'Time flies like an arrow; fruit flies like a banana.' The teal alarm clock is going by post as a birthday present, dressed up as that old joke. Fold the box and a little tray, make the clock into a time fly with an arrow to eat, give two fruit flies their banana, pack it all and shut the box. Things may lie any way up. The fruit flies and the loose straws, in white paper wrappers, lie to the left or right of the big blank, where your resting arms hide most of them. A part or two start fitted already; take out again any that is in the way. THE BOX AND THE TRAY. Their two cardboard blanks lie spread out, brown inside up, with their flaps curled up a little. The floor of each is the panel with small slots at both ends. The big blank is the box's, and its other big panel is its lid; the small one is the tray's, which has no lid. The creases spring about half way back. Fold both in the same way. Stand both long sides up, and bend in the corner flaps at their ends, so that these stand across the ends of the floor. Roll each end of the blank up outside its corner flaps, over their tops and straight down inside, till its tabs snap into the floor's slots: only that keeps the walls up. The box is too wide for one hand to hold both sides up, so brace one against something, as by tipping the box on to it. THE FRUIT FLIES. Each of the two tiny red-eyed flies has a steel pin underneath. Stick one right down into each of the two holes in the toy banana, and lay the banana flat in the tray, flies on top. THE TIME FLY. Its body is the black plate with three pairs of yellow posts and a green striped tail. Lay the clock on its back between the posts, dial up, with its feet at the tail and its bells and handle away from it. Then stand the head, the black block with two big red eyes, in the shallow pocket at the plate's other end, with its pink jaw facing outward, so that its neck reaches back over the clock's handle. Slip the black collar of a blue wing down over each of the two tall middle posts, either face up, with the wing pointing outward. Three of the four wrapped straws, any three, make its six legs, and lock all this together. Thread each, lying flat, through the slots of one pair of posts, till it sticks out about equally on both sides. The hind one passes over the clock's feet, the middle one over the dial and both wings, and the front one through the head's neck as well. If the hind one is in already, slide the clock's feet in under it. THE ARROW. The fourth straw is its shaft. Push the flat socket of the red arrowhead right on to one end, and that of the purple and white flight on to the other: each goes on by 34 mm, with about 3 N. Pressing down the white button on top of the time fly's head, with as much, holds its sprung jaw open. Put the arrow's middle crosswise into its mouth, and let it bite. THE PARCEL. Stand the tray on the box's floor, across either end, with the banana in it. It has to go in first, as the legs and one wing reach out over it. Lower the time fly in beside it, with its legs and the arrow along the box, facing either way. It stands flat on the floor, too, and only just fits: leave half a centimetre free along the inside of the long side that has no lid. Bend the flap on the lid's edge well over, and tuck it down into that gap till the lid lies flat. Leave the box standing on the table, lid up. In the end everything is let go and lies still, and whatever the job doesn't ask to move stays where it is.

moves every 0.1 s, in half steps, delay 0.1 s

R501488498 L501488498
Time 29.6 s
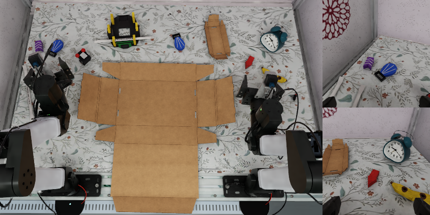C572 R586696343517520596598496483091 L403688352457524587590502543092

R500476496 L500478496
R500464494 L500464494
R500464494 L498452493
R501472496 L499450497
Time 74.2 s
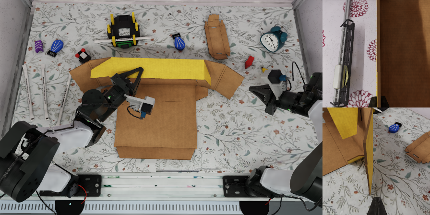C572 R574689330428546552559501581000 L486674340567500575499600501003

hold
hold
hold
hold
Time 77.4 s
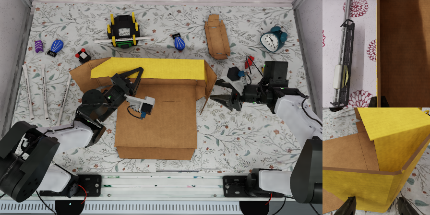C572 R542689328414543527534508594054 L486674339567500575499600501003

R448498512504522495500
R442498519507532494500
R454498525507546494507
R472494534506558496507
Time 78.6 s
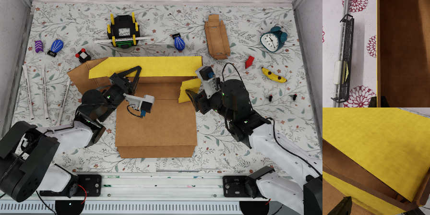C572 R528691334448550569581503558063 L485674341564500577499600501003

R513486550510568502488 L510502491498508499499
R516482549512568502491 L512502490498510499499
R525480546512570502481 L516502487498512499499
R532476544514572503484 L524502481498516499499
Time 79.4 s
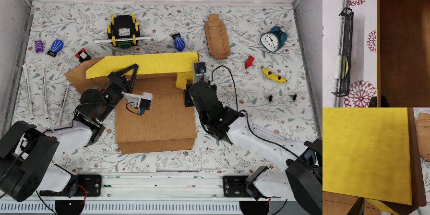C572 R528694340486554583599500517029 L482674342560499580499600501003

R538464519518540503485 L528502476498518499499
R530464516518532503491 L528502476498518499499
R526466516518526503487 L527502480498518499499
R521464517519522501487 L524502481498518499499
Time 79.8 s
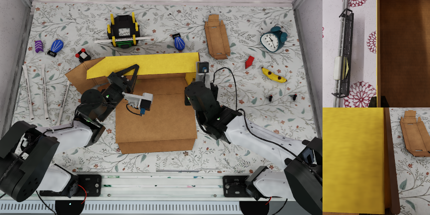C572 R531694340495554584600500506012 L483674342560499580499600501003

R519466518519520501490 L522502481498516499499
R519466518519520501491 L524502481498516499499
R519466518519518501491 L522502481498516499499
R519466518519518501491 L522502481498516499498
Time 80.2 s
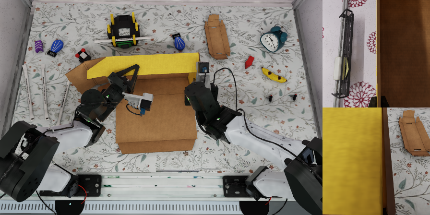C572 R531694340496554584600500505010 L483674342561499580499600501003

R519466518517518500491 L524502481498516499499
R519466518517518500491 L522502481498516499499
R519466518519518501491 L522502481498516499499
R519466518519518501491 L522502481498516499499
R519466518517518500491 L522502481498516499499
R519466518519518501491 L522502481498516499499
R519466518519518501491 L522502483498516499499
R519466518519518501491 L522502483498516499499
R519466518519518501491 L522502483498516499499
R519466518517518500491 L522502483498516499499
R519466518517518500491 L522502483498516499499
R519466518517518500491 L522502483498516499499
R518466520517516500491 L522502483498516499499
R518466520517516500491 L522502483498514499499
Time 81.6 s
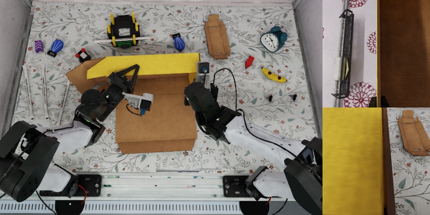C572 R531694340496554584600500505010 L483674342561499579499600501003

R518466520517516500491 L522502483498514499499
R518466520517516500491 L521502484498514499499
R518466520517516500491 L521502484498514499499
R500500500500500500491 L521502484498514499499
L521502484498514499499
L521502484498514499499
L521502484498514499499
L521502484498514499499
L521502484498514499499
L522502483498514499499
L522502483498514499499
L521502484498514499499
L521502484498514499499
L521502484498514499499
L522502483498514499499
L521502484498514499499
L521502484498514499499
L522502483498514499499
L521502484498514499499
L521502484498514499499
L522502483498514499499
L521502484498514499499
L521502484498514499499
L521502484498514499499
L521502484498514499499
L519502484498514499499
L521502484498514499499
L522502483498514499499
L521502484498514499499
L519502484498514499499
L521502484498514499499
L522502483498514499499
L522502483498514499499
L521502484498514499499
L521502484498514499499
L521502484498514499499
R509482510508508501514 L522502483498514499499
R518464520517516500500 L521502484498514499499
R518466520516516502489 L521502484498514499499
R513478511510510502478 L504502495
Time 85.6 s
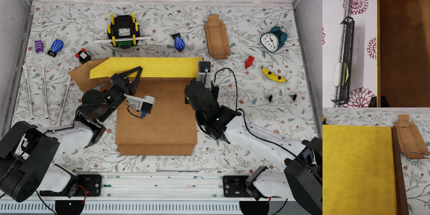C572 R532692341499551586600500502022 L486674340565499576499600501003

R498486506505502504491
R494486504506500502493
R494486504506500502493
R494486504506500502493
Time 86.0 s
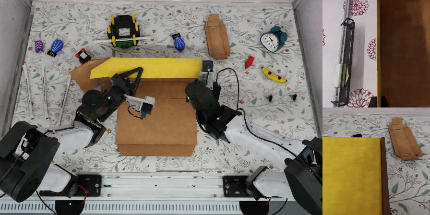C572 R534691342503550587600499497008 L486674340566499575499600501003

R496486505506500502493
R496486505506500502493
R496486505506500502493
R496486505506500502493
R496486505506500502493
R496486505506500502493
R496486505506500502493
R496486505506500502493
R496488505506500502493
R496488505506500502493
R496488505
R498488506
R498488506
R499492504504500501514
R497494501502500501513
R497498501500500500530
R500510496494498500520
R498510467494496500511 L499502502
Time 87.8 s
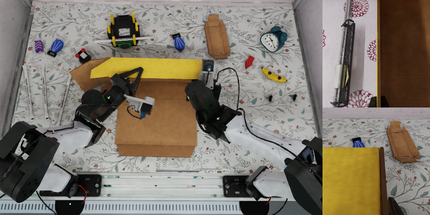C572 R534690342504547588600499496034 L486673339567499574500600501003

R493508440495496502500 L499502504
R498506414493496502500 L497502503
R510508401493496502500 L495502507
R543524416485496494500 L492502510500492500499
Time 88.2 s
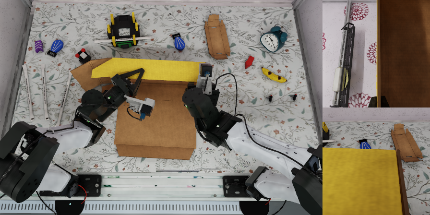C572 R531686336501544590600503498040 L487674338569500572499600501003

R562538432478492490500 L489502511500490500499
R573544444471488485500 L488502515500488500499
R574550447468484482500 L488502515500488500499
R570554452463478480500 L488498519493488502499
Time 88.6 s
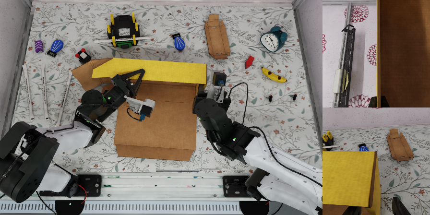C572 R538680329498541591600507499040 L488674338570500571499600501003

R571552459463478480500 L486496525485488501499
R585546468463484480500 L480494535478484500499
R597544470465490480500 L474492539478482500499
R606540491455500479500 L470492546470478501499
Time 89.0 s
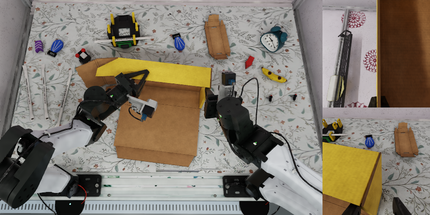C572 R541679326482548586598508516041 L492673337574505567499600494003

R618536510445512475500 L464490555463476501499
R619538530438526472500 L457492563458472503499
R619548536435538469500 L454498560457474505499
R620556535434546466500 L453504555459478506499
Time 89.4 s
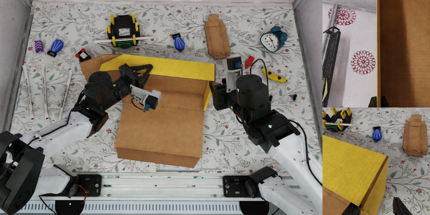C572 R544675330471560575595511528042 L494672341574516565499597477003

R620556533432550466500 L458508548459482506499
R616562527431552463500 L465514542459486506499
R610566520431552463500 L472516539459490506499
R594572506435550463500 L477520532460496504499
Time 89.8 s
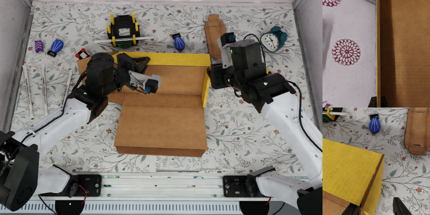C572 R542675341475579556596514523042 L491673349568535564500588452003

R578576491437546463500 L483522528458500503499
R562578478443540465500 L488526521459502502499
R546578468447534465500 L493526519457502501499
R528576461450528468500 L496526516460502500499
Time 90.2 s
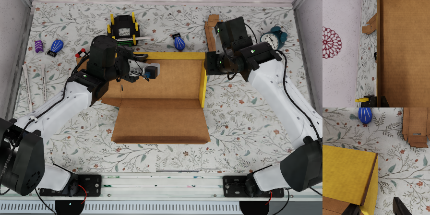C572 R541680347484590540599512512041 L490679354566551555499574433003

R512572457452522473500 L498524516460502498498
R494570455452516480504 L501524520465502497498
R478564451452512486500 L503520525468502499499
R484546453460510493500 L508514529475504499498
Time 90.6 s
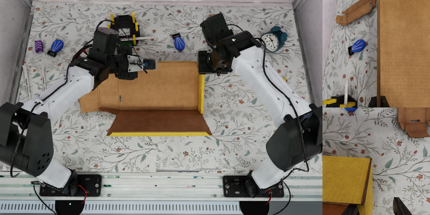C572 R540687348497596528600502503043 L488689353566566537501548412003

R492530452469508497500 L511506534483504500498
R503520452475506499500 L513500539488504498498
R508516456477506500500 L511494549494504498499
R510518452475504499500 L508492563501500498499
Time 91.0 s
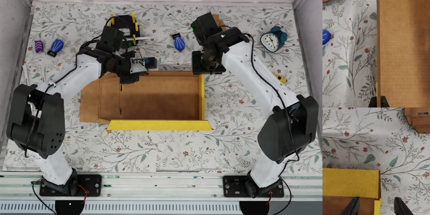C572 R536689348499597524600500501044 L489701348566574511498517401003

R512522447473504498500 L507486573507498498499
R512524445473504498500 L503474576518496498499
R512526445473504498500 L503474578522496498499
R512526445471502498500 L499472581526496499499
